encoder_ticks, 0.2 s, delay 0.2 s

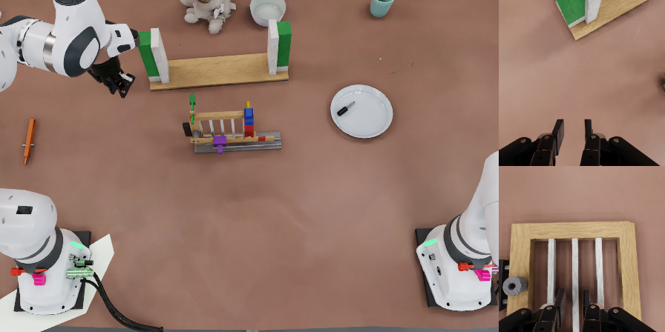R joints 81 -40 -130 -126 -28 142 -100, 383 -872 19, 9 25 -96, 94 -33 0, 23. L joints -7 -11 -17 -147 -4 136 4, 407 358 179, 1 0 -100, -39 -92 0, 27. Camera -298 -1 1232, 41 1 -91, -1 -100 -1
2968,1597,565,613,1725,3660,911,23,1973,1920,1850,378,1997,3595,2091,27

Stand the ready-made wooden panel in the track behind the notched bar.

2975,1592,559,615,1718,3665,916,23,1973,1920,1850,378,1997,3595,2091,28
